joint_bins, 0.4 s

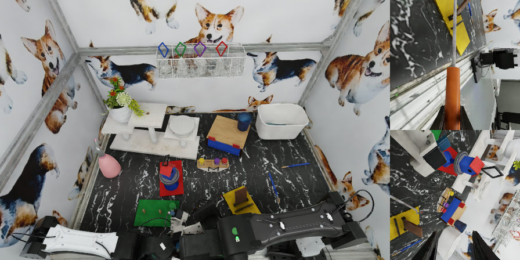R joints 96 96 92 -72 51 -31, 94 46 251, 76 23 -61, 50 39 77, 43. L joints -94 26 6 -11 -17 -77, 28 66 90, 21 -84 -49, -26 -54 80, 16. Camera -129 67 884, 65 -1 -76, -3 -100 -1

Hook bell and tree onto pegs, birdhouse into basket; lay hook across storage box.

128 128 129 128 129 128 118 222 154 154 117 193 177 0
